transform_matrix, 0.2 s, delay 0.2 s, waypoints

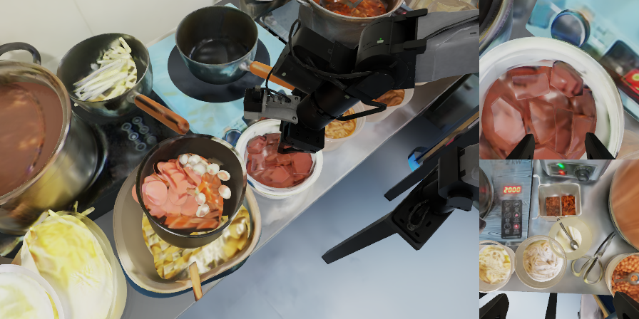R 267 -270 314, 46 2 -89, 2 -100 -1, 92. L 277 412 111, 29 21 -93, 65 -76 3, 46. Camera 111 665 591, 34 -29 -89, -64 -76 0
right matrix: 0.889 0.015 0.458 0.267 0.008 -1.000 0.019 -0.270 0.459 -0.013 -0.889 0.314; gripper: 0.092
left matrix: 0.705 0.647 0.290 0.277 0.612 -0.762 0.213 0.412 0.359 0.027 -0.933 0.111; gripper: 0.046

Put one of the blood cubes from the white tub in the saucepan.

left matrix: 0.715 0.649 0.259 0.267 0.612 -0.761 0.216 0.413 0.337 0.004 -0.942 0.108
